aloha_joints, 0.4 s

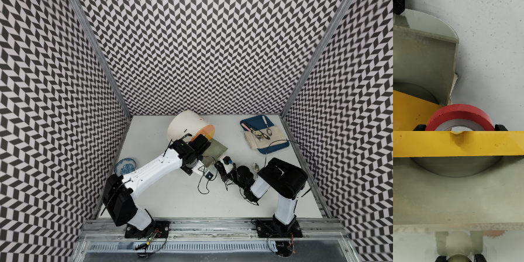R joints 39 109 19 76 -4 -1, 305 -44 61, 71 66 -25, 68 -73 0, 23. L joints -46 88 79 -65 -12 85, 253 93 166, 33 -5 -94, -73 62 -29, 51. Camera -115 65 882, 63 1 -78, 0 -100 -1
[-0.810, 1.538, 1.375, -1.128, -0.209, 1.477, 0.57, 0.676, 1.897, 0.327, 1.335, -0.075, -0.015, 0.26]

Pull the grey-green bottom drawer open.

[-0.810, 1.538, 1.375, -1.128, -0.209, 1.477, 0.50, 0.657, 1.863, 0.265, 1.348, -0.109, -0.026, 0.11]
